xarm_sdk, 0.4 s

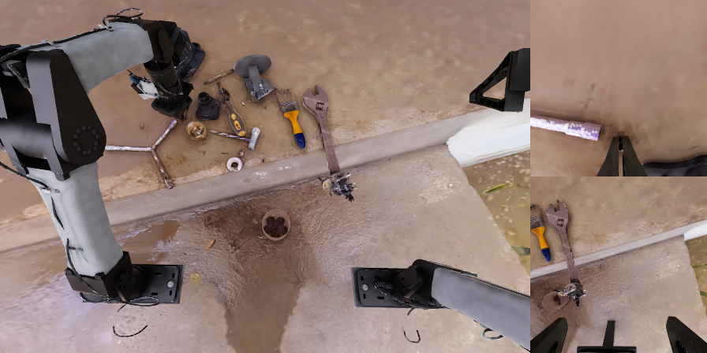R 273 -345 531, 45 1 -89, -1 -100 -1, 90. L 439 252 256, 2 9 -100, 94 -34 -1, 5. Camera 44 2 786, 37 1 -93, 2 -100 -1
right.set_servo_cartesian([272.8, -344.8, 530.8, -179.4, -26.8, -0.7])
right.set_gripper_position(832)
left.set_servo_cartesian([439.4, 251.7, 255.8, -179.4, -5.1, 70.2])
left.set_gripper_position(48)

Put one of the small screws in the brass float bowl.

right.set_servo_cartesian([273.0, -344.7, 530.8, -179.3, -26.8, -0.7])
right.set_gripper_position(837)
left.set_servo_cartesian([430.2, 234.9, 320.1, -181.9, -5.9, 63.0])
left.set_gripper_position(18)
